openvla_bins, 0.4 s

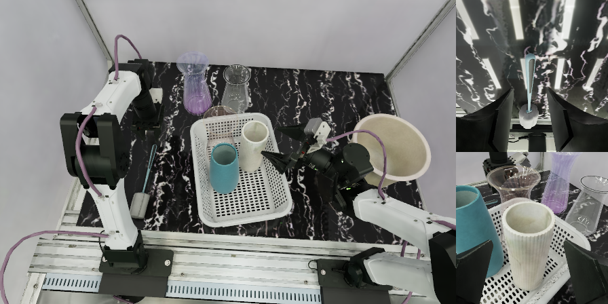R 121 -28 685, -84 -50 19, 54 -76 36, 85. L -253 -49 836, -1 46 89, 100 5 -1, 39. Camera 810, 2 -45 -89

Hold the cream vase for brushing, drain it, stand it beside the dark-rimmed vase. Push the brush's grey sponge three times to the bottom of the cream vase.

128 128 128 129 128 128 255 128 128 128 128 128 128 116
